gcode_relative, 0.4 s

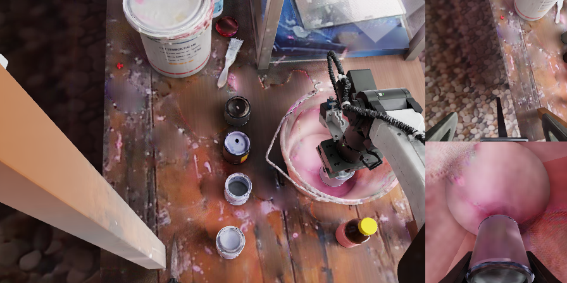R 378 -214 83, -6 -3 -100, 43 -90 0, 57. L 278 349 316, 45 -3 -89, -1 -100 2, 94. Camera 89 6 863, 36 6 -93, 16 -99 0

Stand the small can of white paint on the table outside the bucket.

T1 G91 G1 X-16.9 Y-2.2 Z61.9 A1.0 B-3.2 C-0.1 S45.4
